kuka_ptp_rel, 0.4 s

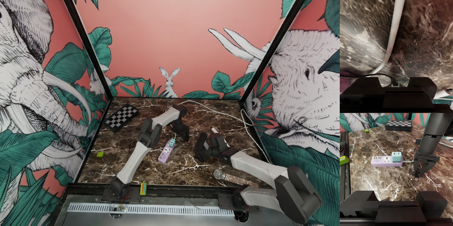R joints 33 73 31 -4 -24 -22, 223 -96 58, 31 69 -65, 91 -42 -2, 36. L joints -33 150 132 -72 20 -79, 357 -45 14, -20 -29 -94, 73 -68 5, 23. Camera -134 48 852, 65 4 -76, 7 -100 1

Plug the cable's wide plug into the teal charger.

R: GRIP(35.7)
L: PTP_REL {A1 0.00, A2 0.19, A3 0.62, A4 -0.76, A5 -0.11, A6 0.15}
L: GRIP(0.0)
